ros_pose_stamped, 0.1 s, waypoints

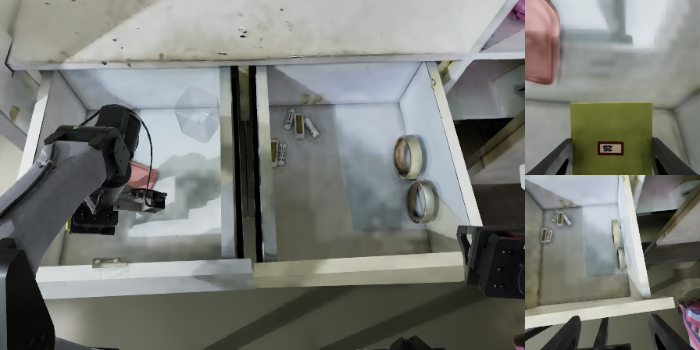R 168 -292 292, 65 -7 -76, -8 -100 2, 65. L 281 300 84, -2 50 -86, -99 -10 -4, 71. Camera 53 1 728, 42 -3 -91, -2 -100 2
right_pose: {position: {x: 0.1685, y: -0.2917, z: 0.2920}, orientation: {x: 0.938, y: -0.034, z: 0.345, w: 0.022}}
right_gripper: {position: 0.0652}
left_pose: {position: {x: 0.2810, y: 0.2996, z: 0.0835}, orientation: {x: -0.719, y: 0.645, z: 0.180, w: 0.188}}
left_gripper: {position: 0.0713}

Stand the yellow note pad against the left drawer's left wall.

right_pose: {position: {x: 0.1684, y: -0.2915, z: 0.2917}, orientation: {x: 0.939, y: -0.035, z: 0.340, w: 0.022}}
right_gripper: {position: 0.0659}
left_pose: {position: {x: 0.2624, y: 0.3265, z: 0.0822}, orientation: {x: -0.677, y: 0.658, z: 0.234, w: 0.233}}
left_gripper: {position: 0.0310}
